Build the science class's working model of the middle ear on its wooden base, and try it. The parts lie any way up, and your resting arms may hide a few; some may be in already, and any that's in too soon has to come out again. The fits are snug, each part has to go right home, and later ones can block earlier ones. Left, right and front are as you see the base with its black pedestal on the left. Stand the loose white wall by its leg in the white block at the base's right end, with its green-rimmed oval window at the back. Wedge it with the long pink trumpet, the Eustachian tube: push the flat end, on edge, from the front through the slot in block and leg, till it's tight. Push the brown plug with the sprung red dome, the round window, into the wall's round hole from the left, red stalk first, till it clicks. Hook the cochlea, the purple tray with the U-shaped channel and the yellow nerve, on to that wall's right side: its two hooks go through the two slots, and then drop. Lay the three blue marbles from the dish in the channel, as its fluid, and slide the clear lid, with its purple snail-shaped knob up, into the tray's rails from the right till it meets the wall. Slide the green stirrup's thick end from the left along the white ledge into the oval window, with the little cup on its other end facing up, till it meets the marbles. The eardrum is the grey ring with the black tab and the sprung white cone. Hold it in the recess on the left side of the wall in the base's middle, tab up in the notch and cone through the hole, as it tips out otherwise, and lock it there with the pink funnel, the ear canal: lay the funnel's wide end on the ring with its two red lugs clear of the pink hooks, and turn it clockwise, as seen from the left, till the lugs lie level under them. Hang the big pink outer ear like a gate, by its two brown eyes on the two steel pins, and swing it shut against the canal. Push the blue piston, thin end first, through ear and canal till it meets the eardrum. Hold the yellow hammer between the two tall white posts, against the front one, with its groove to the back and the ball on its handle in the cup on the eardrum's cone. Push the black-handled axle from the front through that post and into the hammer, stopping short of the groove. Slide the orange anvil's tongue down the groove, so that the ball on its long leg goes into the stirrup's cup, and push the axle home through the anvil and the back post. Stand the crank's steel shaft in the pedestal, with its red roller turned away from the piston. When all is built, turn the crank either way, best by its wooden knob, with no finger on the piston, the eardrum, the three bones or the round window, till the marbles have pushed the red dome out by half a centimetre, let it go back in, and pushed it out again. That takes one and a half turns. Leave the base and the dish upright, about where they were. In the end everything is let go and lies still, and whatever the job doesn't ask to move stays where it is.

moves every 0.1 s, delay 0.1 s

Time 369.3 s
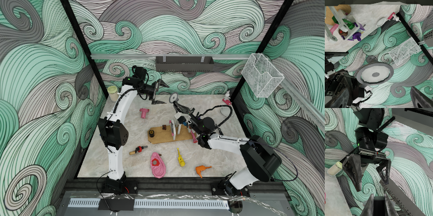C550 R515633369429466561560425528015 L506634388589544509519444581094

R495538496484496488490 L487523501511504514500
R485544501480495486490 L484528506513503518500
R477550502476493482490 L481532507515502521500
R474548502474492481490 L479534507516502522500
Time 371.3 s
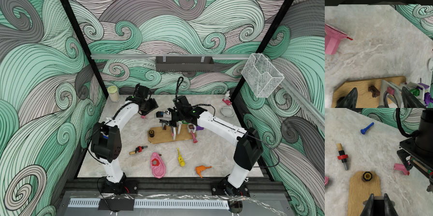C550 R494664363424563517494467594015 L483673395533579551584450523067

R512530490473492488490 L482500515528503521492
R511528494476493491490 L482497516528503521494
R510525498479494494490 L482495516529503521495
R509523500481494496490 L483494516530502521500
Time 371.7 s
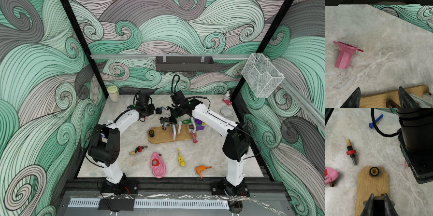C550 R496669367429571501488486598015 L478681396520572566594466508058

R507519495484495497490 L483494515530502521500
R505516490487496498490 L483493515530502520500
R504514484489496498490 L483492513528502519500
R503512486490496498490 L484494511527502518500
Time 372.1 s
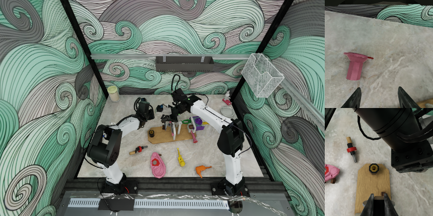C550 R497671369430571497487492599015 L473688398511561578599484498057

R503512486491496498490 L485494511524501517500
R502512487491497498490 L485497510521500516500
R502511489492497498490 L485499509520499516500
R501510493494498498490 L484502507520499516500
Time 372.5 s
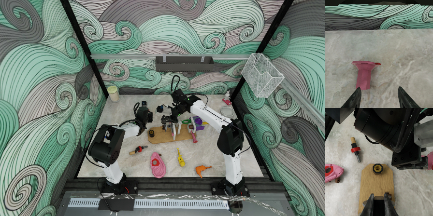C550 R497672367430571493485496599015 L470690399507549587600498494057

R501506496496499499490 L483505505518499515500
L484505504517499514500
R500497500 L487498504514499510500
R500497501 L487496503511498508500
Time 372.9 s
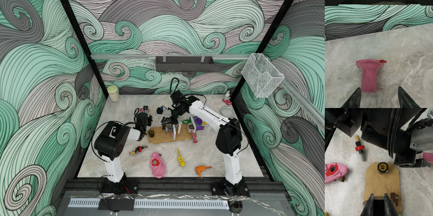C550 R497674365431572488483501599015 L468696399503540592599512491057

R500497501 L487496502509497506500
R500498501 L487501499506497505500
R500498501 L487507497503497505500
R500498501 L487507497502497505500
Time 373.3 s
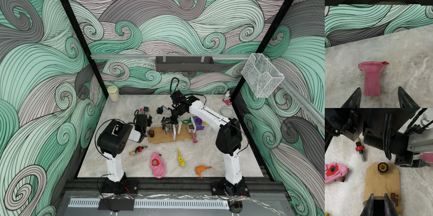C550 R497674365431572488483501599015 L467697400502535594598518491057

R500498501 L487507497502497505500
R500498501 L487508497502497504500
R500498501 L487508496502497504500
L489505497502497503500
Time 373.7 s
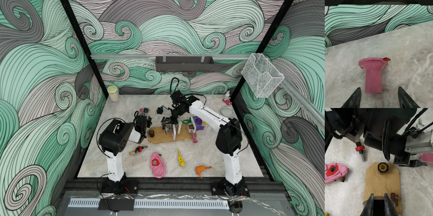C550 R497674365431572488483501599015 L466700400501535594597521491057

L490501497502497503500
L491499498502497502500
L491500498502497502500
L491500498502497502500
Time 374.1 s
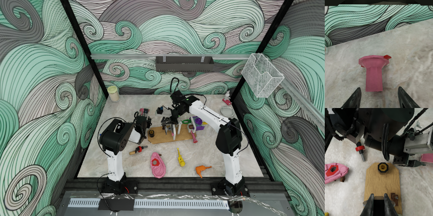C550 R497674365431572488483501599015 L465700400501534594597522491057

L491500497502497501500
L492500498501497501500
L494500499
L497499500
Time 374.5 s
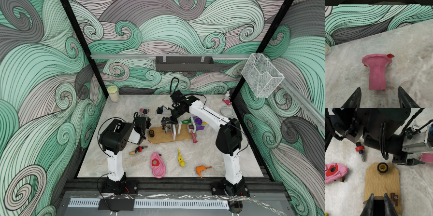C550 R497674365431572488483501599015 L463700399498533594597523494057

hold
hold
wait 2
L499509506
L497515511
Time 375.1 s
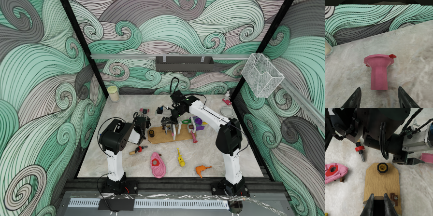C550 R497674365431572488483501599015 L463700400498533595597523494057

L497518514
L500508514
L503498515504502499500
L505495515505503499500
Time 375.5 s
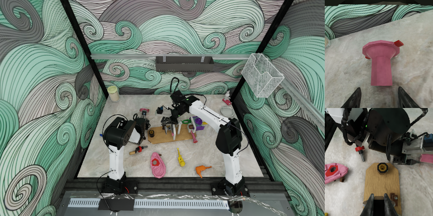C550 R497674365431572488483501599015 L460708401495536593597525496057

L504498515504502499500
L504500512503502499500
L504500512502502499500
L504499512502502499500
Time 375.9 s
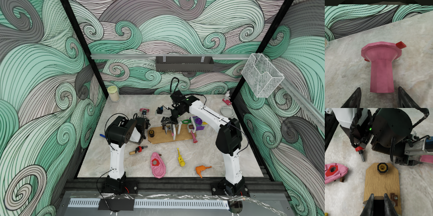C550 R497674365431572488483501599015 L460710404495535594597525496057

L503499512503502499500
L504499510502502499500
L504499507
L504500505
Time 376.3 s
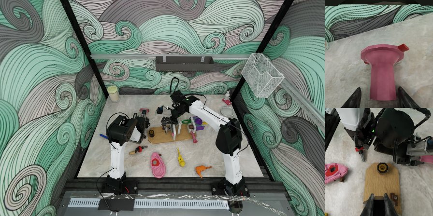C550 R497674365431572488483501599015 L460710406495533594597524496057

L504500504
L504500504
L504500504
L504500504
L503500502
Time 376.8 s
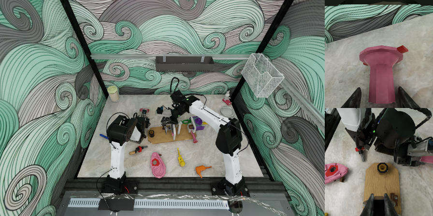C550 R497674365431571488483500599015 L460710407497533594597524495057

hold
hold
hold
hold
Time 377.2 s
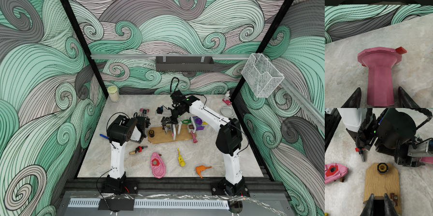C550 R497674365431571488483500599015 L461710407497533594597524495057

L500500500500500500460
L500500500500500500460
L500499500500500500462
L500499500500500500466
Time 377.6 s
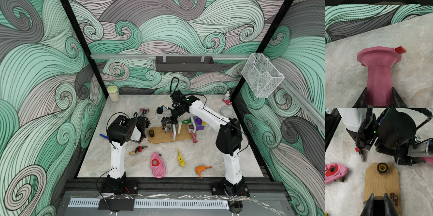C550 R497674365431571488483500599015 L461710407497533594597524494035

L500499500501500500466
L500499500500500500466
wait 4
L500491500
L500482500
L500473500
L500465501
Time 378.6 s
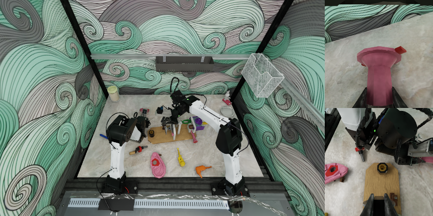C550 R497674365431572488483500599016 L461710407497535594597524494035

L505462488502508497490
L509465475501516494490
L508474477501514494490
L506480472500515494490
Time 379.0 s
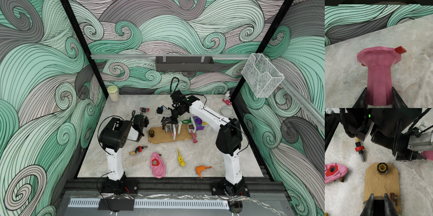C550 R497674365431572488483500599016 L461701401506538592597521485035

L506481468499515495490
L503480458497517495490
L503477470500513495490
L504476471501514495490
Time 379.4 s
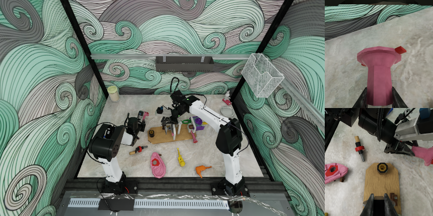C550 R497674365431572488483500599016 L460699391518542589595516473035

L504481466499515495490
L501483456497516495490
L502483465498514495490
L504482465499515495490
